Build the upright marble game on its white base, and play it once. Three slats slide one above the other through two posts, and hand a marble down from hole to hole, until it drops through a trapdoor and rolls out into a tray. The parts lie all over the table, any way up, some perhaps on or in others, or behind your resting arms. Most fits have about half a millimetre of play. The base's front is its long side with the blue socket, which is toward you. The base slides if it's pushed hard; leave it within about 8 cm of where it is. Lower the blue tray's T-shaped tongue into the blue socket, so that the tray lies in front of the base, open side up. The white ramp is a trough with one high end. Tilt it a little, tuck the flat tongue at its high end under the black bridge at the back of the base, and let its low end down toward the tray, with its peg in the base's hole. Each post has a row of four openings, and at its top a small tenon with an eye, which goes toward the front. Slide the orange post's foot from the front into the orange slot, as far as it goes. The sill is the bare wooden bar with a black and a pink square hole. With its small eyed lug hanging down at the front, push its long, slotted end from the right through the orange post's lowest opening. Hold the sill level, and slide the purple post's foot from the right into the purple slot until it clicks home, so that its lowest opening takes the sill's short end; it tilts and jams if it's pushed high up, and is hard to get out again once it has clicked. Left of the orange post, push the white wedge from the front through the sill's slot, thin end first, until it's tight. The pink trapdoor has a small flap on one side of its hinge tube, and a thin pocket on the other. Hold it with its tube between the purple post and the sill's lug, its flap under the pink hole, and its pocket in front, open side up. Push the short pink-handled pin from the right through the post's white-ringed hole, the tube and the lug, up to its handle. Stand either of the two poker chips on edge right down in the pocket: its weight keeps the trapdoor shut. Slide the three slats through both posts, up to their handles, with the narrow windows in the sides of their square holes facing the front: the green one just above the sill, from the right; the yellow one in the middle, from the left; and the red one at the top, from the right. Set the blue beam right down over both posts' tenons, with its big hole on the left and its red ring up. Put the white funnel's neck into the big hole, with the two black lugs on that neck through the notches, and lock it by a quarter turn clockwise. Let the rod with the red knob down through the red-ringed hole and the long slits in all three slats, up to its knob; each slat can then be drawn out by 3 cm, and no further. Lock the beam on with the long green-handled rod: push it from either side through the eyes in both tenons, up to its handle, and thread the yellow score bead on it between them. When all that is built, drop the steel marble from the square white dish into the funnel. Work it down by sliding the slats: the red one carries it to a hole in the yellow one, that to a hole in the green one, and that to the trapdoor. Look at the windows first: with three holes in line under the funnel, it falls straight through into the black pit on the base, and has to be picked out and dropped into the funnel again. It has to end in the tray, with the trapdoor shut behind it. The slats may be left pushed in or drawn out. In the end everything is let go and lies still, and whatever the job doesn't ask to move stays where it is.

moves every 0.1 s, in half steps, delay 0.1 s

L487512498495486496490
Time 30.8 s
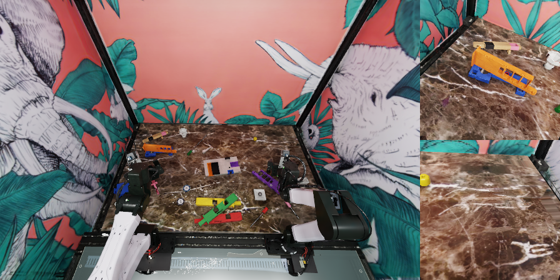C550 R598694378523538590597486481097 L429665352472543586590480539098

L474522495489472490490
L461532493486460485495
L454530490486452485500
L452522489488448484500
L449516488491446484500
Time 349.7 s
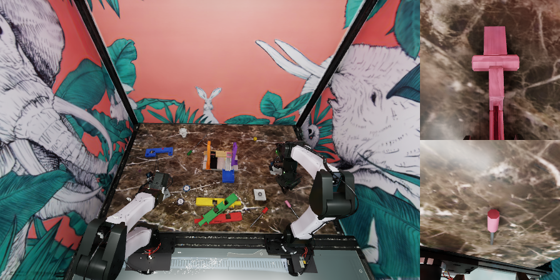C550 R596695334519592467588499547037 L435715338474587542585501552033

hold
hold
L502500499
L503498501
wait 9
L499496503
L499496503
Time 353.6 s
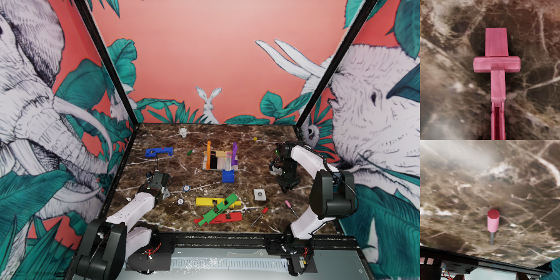C550 R596695334519592467588499547037 L435714339474587542585501552011

L502502499500500500492
L503502501500500500492
L503502501500500500492
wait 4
R508528490503502501500
R518554483506502503500
R517552481506502503500
R518552487512500505500
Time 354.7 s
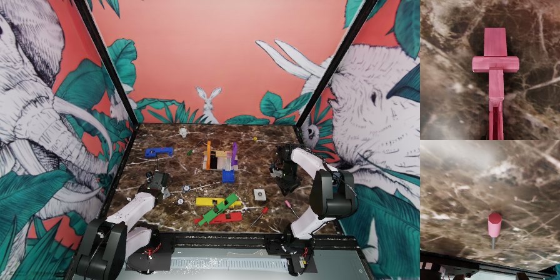C550 R598700331518592464589501546037 L435714339474587542585501552009

R515546503518498503500
R517548497516498504500
R513538502514498504500
R509532507513498502500
R506528506511498503500
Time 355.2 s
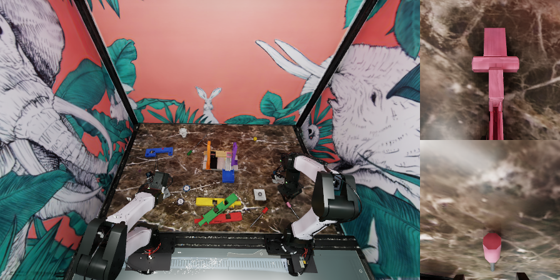C550 R601708328516593467589501545037 L435714339474587542585501552009

R504528500508498502500
R503522498507498500500
R502520499505498501500
R503520501505498501500
R503520498
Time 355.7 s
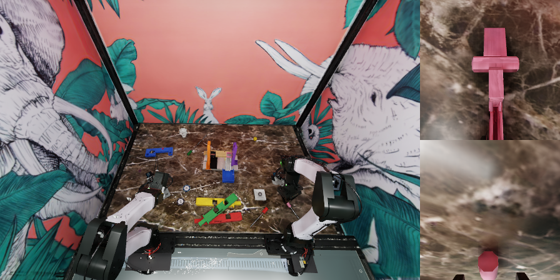C550 R601712328515594470589500545037 L435714339474587542585501552009

R503524494
R503522494
R502518496
R502512499
R501510497
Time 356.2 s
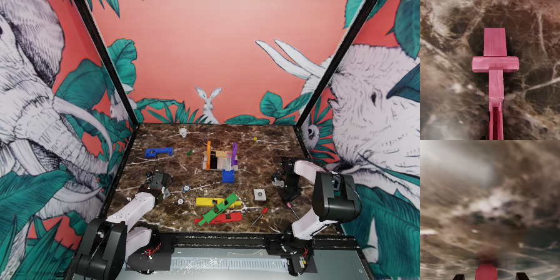C550 R602714328515595471589499545037 L435714339473587542585501552009

R501510495
R501510495
R500510493
R500510493
R500510493
R500510493
R500510493
R500510493
R501508495
R502504499
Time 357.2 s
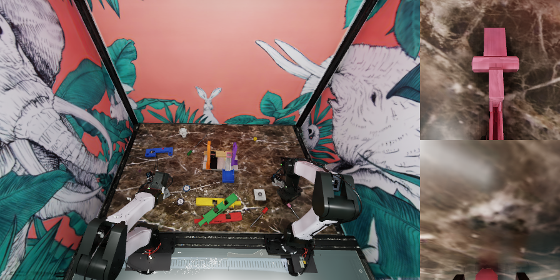C550 R602715328515595471589499545037 L435714339473587542585501552009

hold
hold
hold
hold
R499500498500500500463
R499500498500500500463
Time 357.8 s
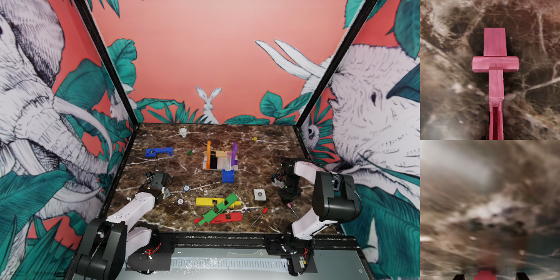C550 R602716328515595472589499546027 L435714339473587542585501552009

R499500498500500500484
R500500500500500500488
R500500500500500500488
R500500500500500500488
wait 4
R500450500 L499452498
R500402500 L499402498
R493404511500510500490 L530404503504506500492
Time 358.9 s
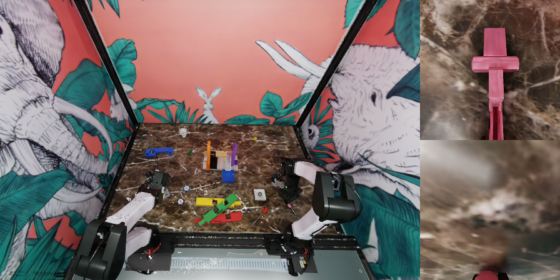C550 R602714327515595471589500546013 L435712338473587541585502552009

R485428518500522500490 L559434502507510500492
R476466510494532501490 L580484486499514503492
R478486499490528503490 L550500482
R475486508495528503490 L547488498506498503492
R472484516498532501490 L556478509513498502492
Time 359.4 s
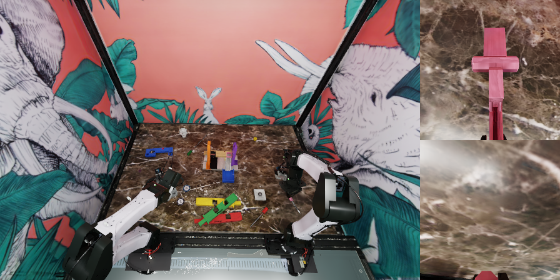C550 R601704331512595470594499535013 L447703338477586545591502542009

R470482527499536503490 L580476513515506503492
R473486521499528503490 L555478514512500500492
R473486521499530503490 L552478514513498499492
R470486520498532501490 L558478512514500501492
R467484526498538501490 L581478511514506501492
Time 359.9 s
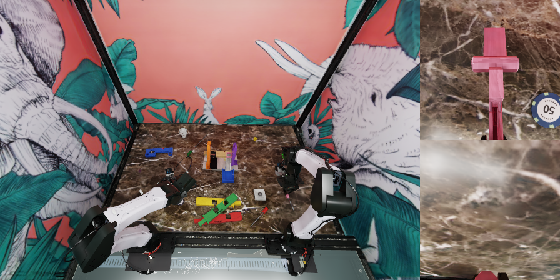C550 R598704335507595468598500519013 L460702338479584551593502536009

R473486521498530501490 L558480512512502500492
R472486519498530504490 L556478513513500499492
R470484520498532504490 L564478514514504501492
R467484526498536504490 L584480513514508501492
R473486521498528501490 L561482513512506500492
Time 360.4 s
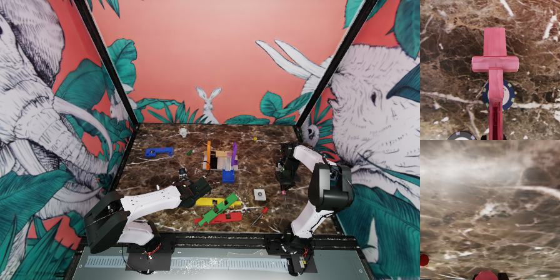C550 R594703340500594467600500501013 L474700338482580556596502528009

R472486519498530501490 L559482514512504500492
R470484520497532502490 L566482517513506499492
R467484526497538502490 L587482518514510501492
R471486522498530504490 L564486514512508500492
R470486520498530504490 L562486519513508499492
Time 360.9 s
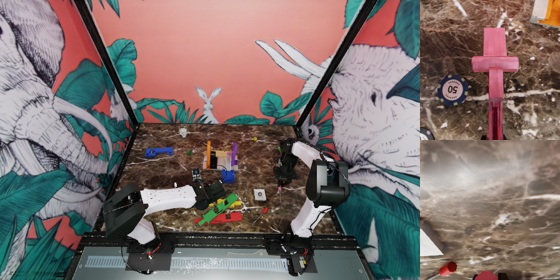C550 R591702344494594468598500483013 L489700339485578561598503520009

R468484521497532502490 L570486524513508499492
R466484529497536502490 L588488527514512501492
R471486522497528502490 L569488522512510500492
R472486519497530502490 L566490526513512499492
R470486520497534502490 L569492534514514501492
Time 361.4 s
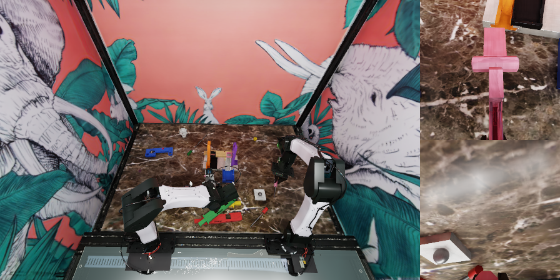C550 R587702349488594469594501466013 L502700341489574566599502514009

R465484527498538504490 L587496542514518501492
R471486522498528504490 L570496533512514500492
R469486523498530504490 L568496537513514499492
R469486525497532502490 L572498544515516498492
R464484530497536502490 L585502554515518498492
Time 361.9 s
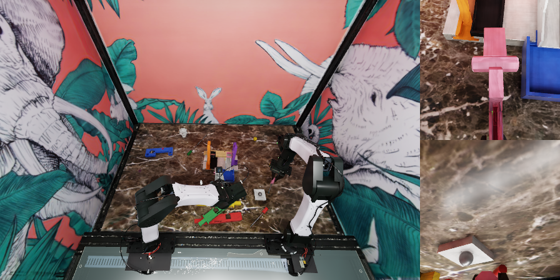C550 R584701353482594471586501450013 L513701346494571570600502506009

R470486524498528501490 L568500544512514497492
R467486526498534504490 L559504553512512497492
R462486534498542504490 L554510564512510497492
R466486534499536503490 L544510560510508497492
R462486538499542503490 L530504543508506498492
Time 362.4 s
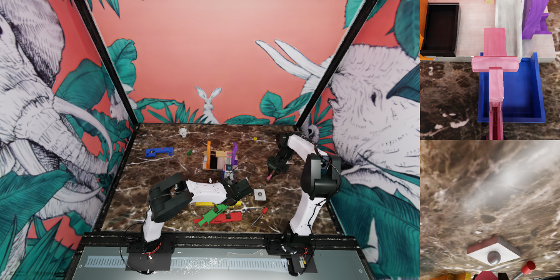C550 R580700357476593474575501434013 L524705354500568574600502498009

R459486545499548503490 L520492523507504496492
R455484554500556504490 L520488514506504494492
R453484558500558504490 L516490511504502495492
R451484559500560504490 L513490513
R449484560500560504490 L510492513
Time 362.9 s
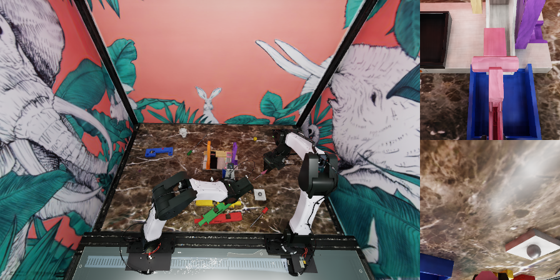C550 R575699364469593480553500415013 L526706357501566575600502497009

R450484562500562504490 L512492512
R450484562500562504490 L512492512
R455484561500560504490 L512492512
R457484558502556503490 L512492512
R462486550502546503490 L512492512
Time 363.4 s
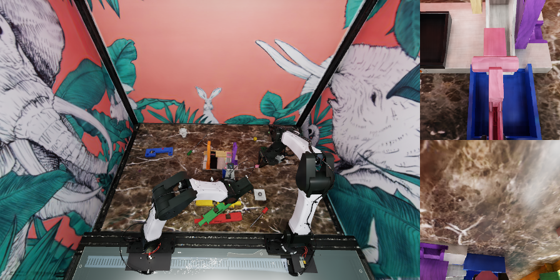C550 R568698373464593491521499402013 L526706357501566575600502497009

R464490542502538503490 L512492512
R468494537503528505490 L512494509
R470496532505522504490 L510494508
R471498529505518504490 L510496508
R471498526504518502490 L509496507
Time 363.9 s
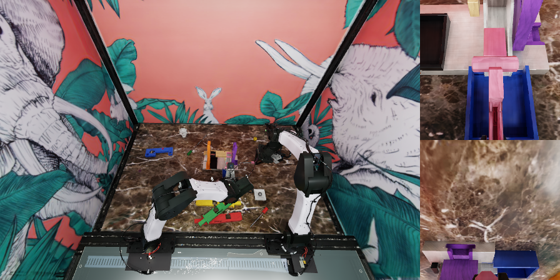C550 R564698378463593498502499400013 L526706357502566575600501496009

R472500523502516503490 L510496508
R474502520502514503490 L507496508
R479502515502510503490 L508496509
R484500512501506502490 L509496507
R485498506 L509496507
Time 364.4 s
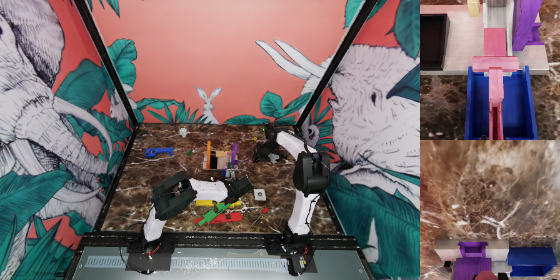C550 R562699381463593502495500400013 L526706357502566575600501496009

R487498505 L507496508
R487498505 L507496508
R485498506 L507496508
R485498506 L509496507
R487498505 L507496508
R487496505 L507496508
R487496505 L507496508
R487496505 L507496508
R487496505 L509496507
R488496507 L507496508
R492496507 L506498506
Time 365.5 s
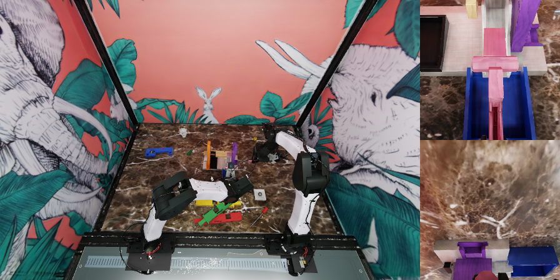C550 R561699380463593501494499400013 L527705357502566575600501496009

R496496509 L503500505
R498494508 L502500503
R498494508 L502500503
R498492508 L502502503
R498494508 L500502504
R498494508 L500502504
R498494508 L502500503
R498492508
R498492508 L500502504
R498494508 L500502504
R499496505
